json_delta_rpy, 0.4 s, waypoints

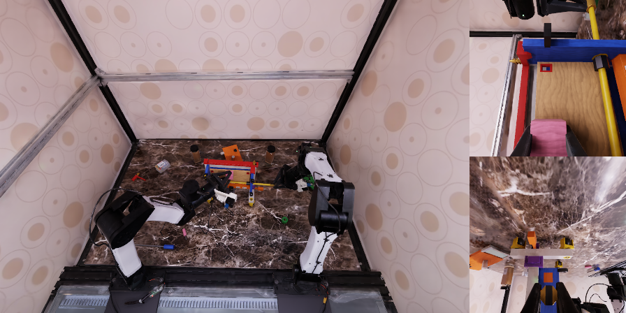R 359 -239 119, 4 57 -82, -100 8 1, 14. L 360 -29 182, 67 -75 0, 0 -1 -100, 30. Camera -121 -72 885, 64 2 -77, 2 -100 -1

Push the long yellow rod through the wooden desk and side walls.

{"right": {"position": {"x": 1.1, "y": 13.0, "z": 3.3}, "rotation": {"roll": 0.0, "pitch": -1.9, "yaw": -0.5}, "grip": 0.13}, "left": {"position": {"x": 0.0, "y": 0.0, "z": -0.2}, "rotation": {"roll": 0.0, "pitch": 0.1, "yaw": 0.0}, "grip": 0.00}}
